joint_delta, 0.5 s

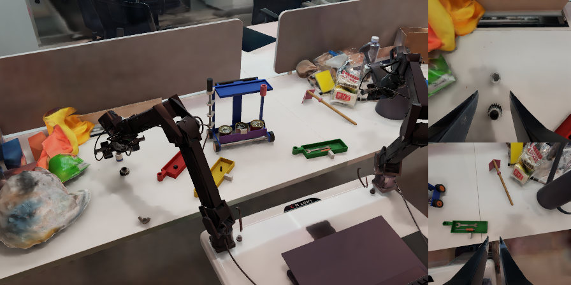R joints -32 52 64 -68 -16 -21, 214 -380 226, 56 -6 -82, -11 -99 0, 17. L joints 27 113 79 -16 17 20, 476 492 73, 65 2 -76, 3 -100 0, 52. Camera -663 619 930, 73 -32 -60, -40 -92 0

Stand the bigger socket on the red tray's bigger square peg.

R500500500500500500499 L490559527534494492501
